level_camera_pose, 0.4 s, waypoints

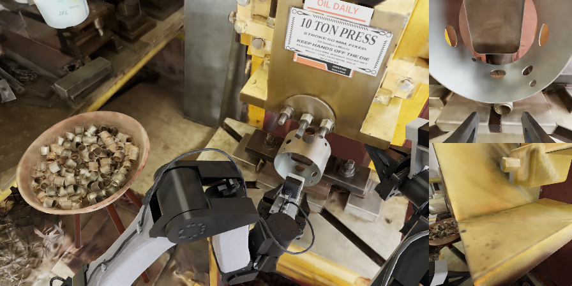R 289 522 447, -52 1 85, 85 3 52, 0. L 173 704 463, 43 14 89, 90 2 -44, 51. Camera 757, 0 76 66, 100 0 0
R572631362448501585585503552000 L543676366543514589590502456051

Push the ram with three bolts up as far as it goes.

R573633362447501585585503553000 L544675365545512588589501455050
